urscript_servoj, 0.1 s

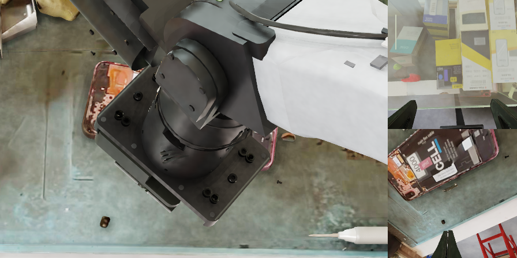R joints 40 104 75 -53 -1 82, 274 -79 65, 9 9 -99, -67 -73 -13, 3. L joints 12 76 98 -84 7 11, 275 347 305, 47 -2 -88, -2 -100 1, 92. Camera 2 -4 700, 44 -15 -89, -7 -99 13
servoj([0.6951, 1.8142, 1.3020, -0.9260, -0.0119, 1.4388]) # right
rq_move(246) # right
servoj([0.2037, 1.3334, 1.7073, -1.4606, 0.1153, 0.1947]) # left
rq_move(0) # left

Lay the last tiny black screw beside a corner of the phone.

servoj([0.7091, 1.9706, 1.5574, -1.0012, -0.0059, 1.4520]) # right
rq_move(255) # right
